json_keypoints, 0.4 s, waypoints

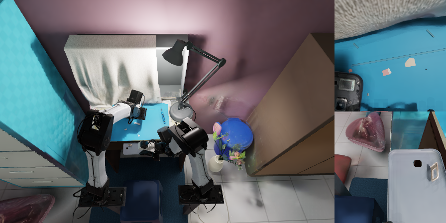R 217 60 -8, -4 88 -48, 100 5 1, 1. L 442 86 35, 44 -8 -90, -17 -99 1, 62. Camera -168 -46 977, 55 -3 -83, -3 -100 2
{"right": {"points": [221.5, -45.0, 49.3, 205.8, 59.6, -8.4, 227.2, 60.8, -8.1]}, "left": {"points": [389.6, 95.9, 142.2, 435.1, 45.7, 34.9, 449.1, 126.8, 34.5]}}

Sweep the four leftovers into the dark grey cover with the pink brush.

{"right": {"points": [219.1, -48.1, 47.9, 202.3, 56.9, -8.6, 222.2, 58.1, -8.8]}, "left": {"points": [389.8, 95.9, 141.0, 438.8, 65.5, 33.7, 445.9, 107.0, 33.4]}}
